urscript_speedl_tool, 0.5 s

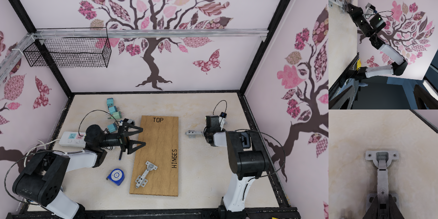R 294 861 554, 40 67 62, 86 -3 -51, 16. L -102 668 396, 100 -4 6, -5 -98 17, 90. Camera 883, -1 77 63, 100 1 0

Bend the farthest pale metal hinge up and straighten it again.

speedl(in_tool([0.000, 0.000, -0.001, 0.01, 0.00, 0.00]), a=5) # right
rq_move(255) # right
speedl(in_tool([0.000, 0.000, 0.000, 0.00, 0.00, 0.00]), a=5) # left
rq_move(11) # left
